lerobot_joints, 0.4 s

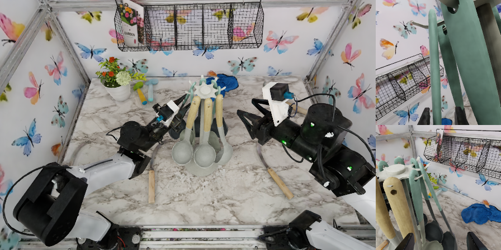R joints 32 50 58 -18 -6 0, 256 -119 378, 76 62 -17, 63 -77 -1, 54. L joints -32 83 36 68 17 17, 330 42 329, 60 -72 33, -62 -69 -38, 22. Camera -106 31 835, 56 1 -83, 0 -100 -2
{"right_j1.pos": 31.6, "right_j2.pos": 49.8, "right_j3.pos": 57.5, "right_j4.pos": -18.1, "right_j5.pos": -6.4, "right_j6.pos": -0.4, "right_grip.pos": 58, "left_j1.pos": -32.5, "left_j2.pos": 83.4, "left_j3.pos": 35.8, "left_j4.pos": 68.4, "left_j5.pos": 16.8, "left_j6.pos": 16.8, "left_grip.pos": 23}

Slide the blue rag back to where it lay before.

{"right_j1.pos": 23.3, "right_j2.pos": 56.8, "right_j3.pos": 57.3, "right_j4.pos": -17.9, "right_j5.pos": -13.2, "right_j6.pos": -3.2, "right_grip.pos": 59, "left_j1.pos": -31.9, "left_j2.pos": 80.0, "left_j3.pos": 32.0, "left_j4.pos": 70.0, "left_j5.pos": 17.1, "left_j6.pos": 16.8, "left_grip.pos": 25}
